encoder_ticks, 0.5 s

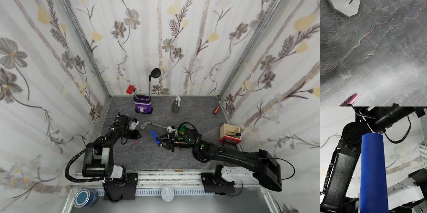R joints 59 70 39 27 -23 104, 151 72 274, 14 99 -10, -30 -5 -95, 24. L joints -1 84 45 -36 28 7, 273 226 67, 20 -46 -86, -27 -87 40, 33. Camera -112 73 897, 63 -2 -78, -1 -100 1
2716,2848,2491,2350,1785,3236,24,2038,3005,2559,1638,2368,2130,33

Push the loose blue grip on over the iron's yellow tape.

2716,2848,2491,2350,1785,3236,0,1933,3014,2600,1720,2284,1694,28
